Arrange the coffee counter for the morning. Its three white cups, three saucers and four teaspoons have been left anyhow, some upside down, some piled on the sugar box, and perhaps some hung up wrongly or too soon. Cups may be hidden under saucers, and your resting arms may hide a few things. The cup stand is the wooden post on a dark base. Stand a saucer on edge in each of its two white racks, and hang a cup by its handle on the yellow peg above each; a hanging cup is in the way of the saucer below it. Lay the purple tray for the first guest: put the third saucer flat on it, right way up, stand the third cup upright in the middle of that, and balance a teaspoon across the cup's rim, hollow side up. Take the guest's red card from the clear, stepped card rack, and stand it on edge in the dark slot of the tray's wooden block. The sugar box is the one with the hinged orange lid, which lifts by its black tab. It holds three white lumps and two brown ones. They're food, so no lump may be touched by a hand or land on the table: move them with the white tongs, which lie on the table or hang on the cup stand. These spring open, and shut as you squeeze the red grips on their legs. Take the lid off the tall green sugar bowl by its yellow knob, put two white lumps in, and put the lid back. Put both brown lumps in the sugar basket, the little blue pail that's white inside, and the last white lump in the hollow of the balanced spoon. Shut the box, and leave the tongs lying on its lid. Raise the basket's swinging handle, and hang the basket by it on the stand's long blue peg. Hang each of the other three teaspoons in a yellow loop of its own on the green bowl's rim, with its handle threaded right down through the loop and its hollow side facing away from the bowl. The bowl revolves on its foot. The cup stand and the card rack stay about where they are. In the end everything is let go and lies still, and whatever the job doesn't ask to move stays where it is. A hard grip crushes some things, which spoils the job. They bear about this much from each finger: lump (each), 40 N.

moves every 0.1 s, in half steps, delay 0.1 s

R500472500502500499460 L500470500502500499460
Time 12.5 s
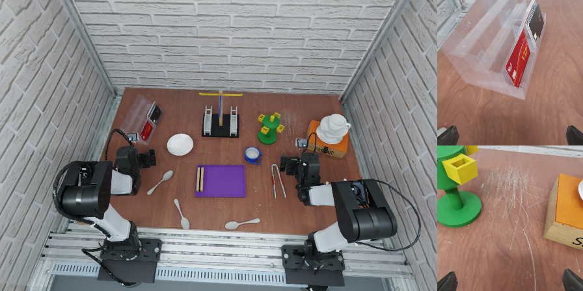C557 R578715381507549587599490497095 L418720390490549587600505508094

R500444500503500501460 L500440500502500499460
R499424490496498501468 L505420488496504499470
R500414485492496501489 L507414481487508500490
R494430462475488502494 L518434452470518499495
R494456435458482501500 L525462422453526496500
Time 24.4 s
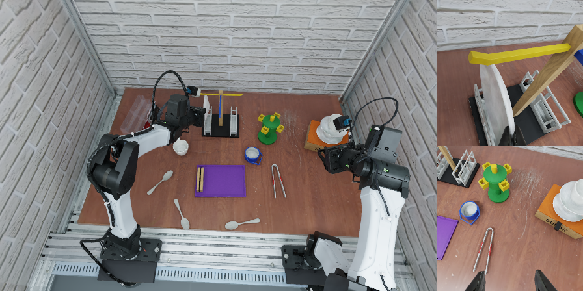C557 R582661353483571568597499525045 L487694420551546573586476454004

L500496500
L496500499
L494500500
L494500500
L494502500
L494502500
L496502499
hold
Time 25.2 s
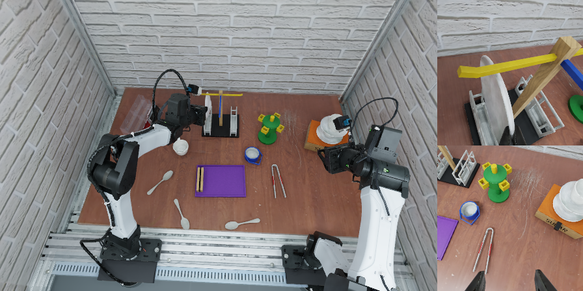C557 R582661353483571568597499525045 L488692420553544573585476453004

hold
hold
hold
hold
L501502497499496503497
L502504499499492504497
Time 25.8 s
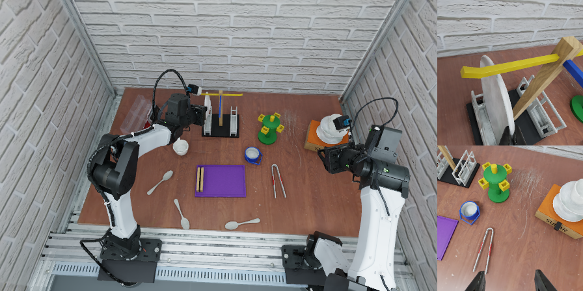C557 R582661353483571568597499525045 L488692420552544573585477453004

L502516499500492506497
L500524500499492504497
L494542502499494503497
L492558502
L490568503
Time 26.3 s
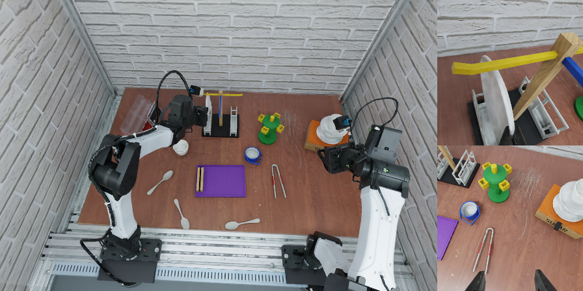C557 R582661353483571568597499525045 L488694420548545575587479456004

L492572507
L494568506
L496560506
L496552506
L496540506
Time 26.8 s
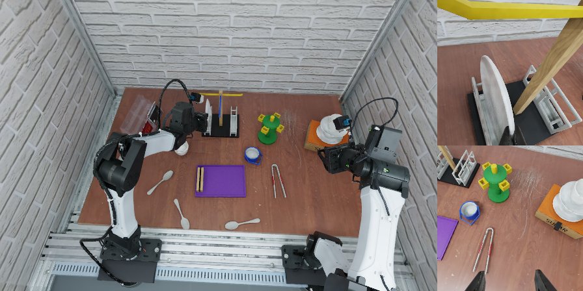C557 R582661353483571568597499525045 L488702420548546575588480456004

L496540506
L497540503
L497548503
L496552501
L496554499
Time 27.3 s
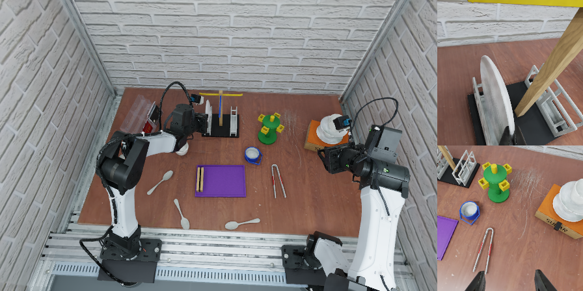C557 R582661353483571568597499525045 L488704420548544576588480457004

L495548497
L497544497494500500497
L497542497494502500497
L499542496494502500497
L497542497494502500497
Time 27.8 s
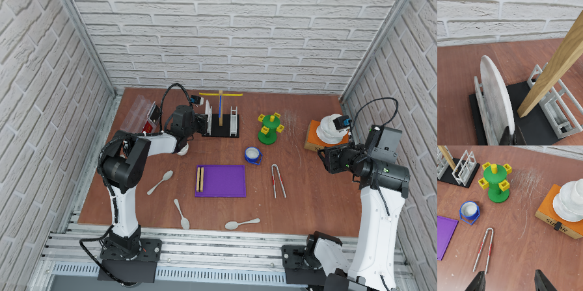C557 R582661353483571568597499525045 L488705421547543577588481457004

L498542494492502501497
L500538494492502501497
L500526494494502500497
L501506497497502499514
L500494500499500498512
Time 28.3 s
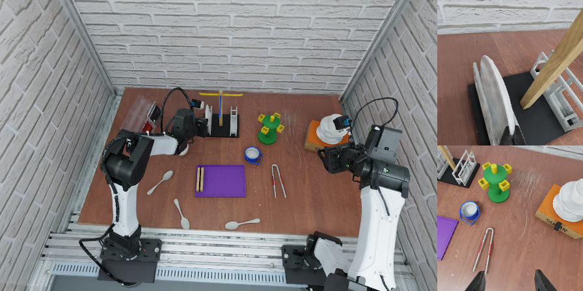C557 R582661353483571568597499525045 L488711420547546575588480457005

L501492502501500497509
L497494503
L497494503
L497496503
L497496503
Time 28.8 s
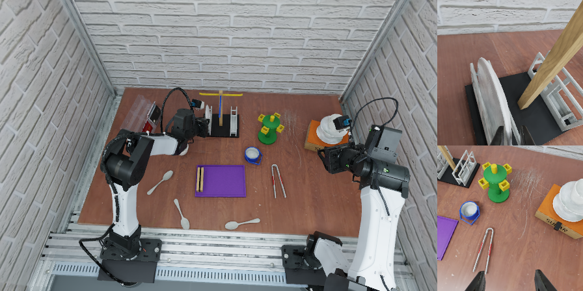C557 R582661353483571568597499525045 L488711420548545575588479456016

L496496501
L496496501
L496496501
L496498501
L496496501
L498496501
L498496501
hold
R517512526497504499538 L495492491
R535524550493506498538 L490488482
R564540589489510497522 L481480468
R589552619486514494500 L476472459
R599556632487516492500 L466470441497502503500
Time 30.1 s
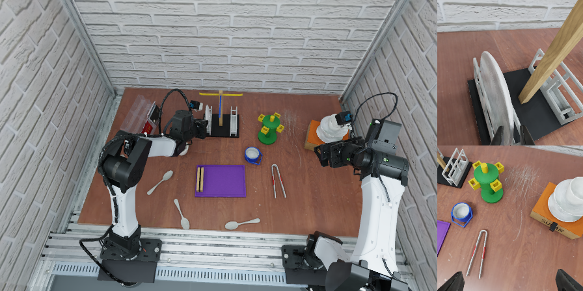C557 R588666360485574565598500521083 L486710417548546575588479457016

R601554631488516489500 L460474427493502504500
R597542624490516489500 L437474403485502513500
R597542624488516489500 L420472387479504519500
R592550617485514492500 L406464379474506523500
R587558608482514495500 L403462376473506526500
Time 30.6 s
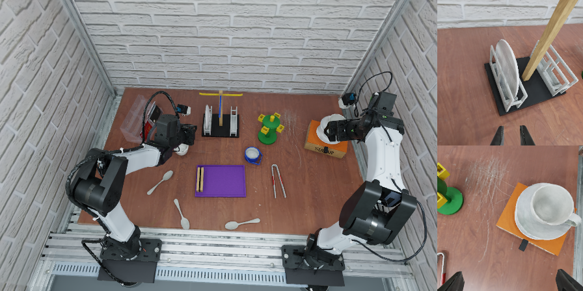C557 R607679386494583556599499512083 L474699402544549575589481460016

R570546587487512498500 L404470371469508527500
R552536569489510499500 L406484364465508528500
R527522531492506501500 L408490364462510527500
R511512509492504502500 L412484362462512527500
R501512491490504503500 L416468369466514524500
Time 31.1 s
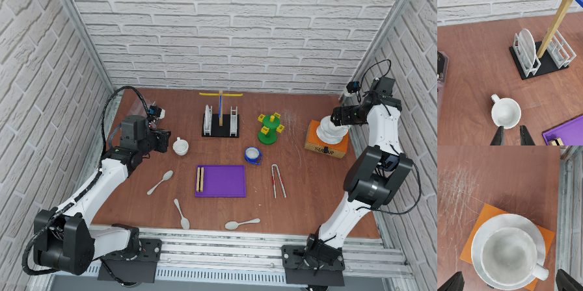C557 R619685404499585553600496508083 L452684382536559572592490463016

R499514490491504505500 L421448372471516522500
R499516490491504505500 L426444381476514518500
R499518490491504505500 L432446385478514516500
R499516492493502504500 L443454415483508512500
R500512494494502502500 L454460443488504508500
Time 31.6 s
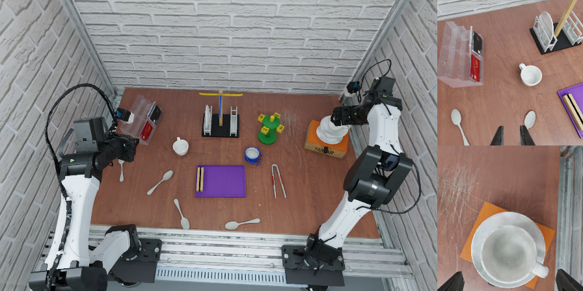C557 R619686403499586551600497507083 L431667364524567570594500467016

R499506498 L485484465488508502500
L503502476489510497500
L518510484491512497500
L517508488492510496500
L515508493492508496500
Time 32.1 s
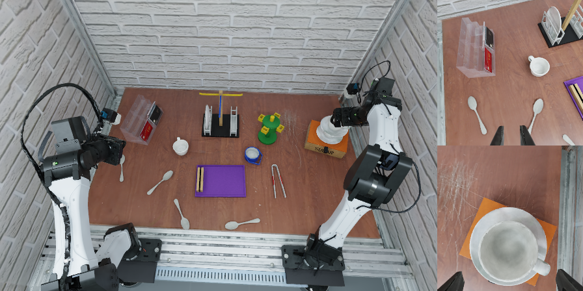C557 R619687402499587549600498506083 L426662359521569570595503468016

L513508494492508494500
L513504494494508496500
L510500497497506497500
L504498499
hold
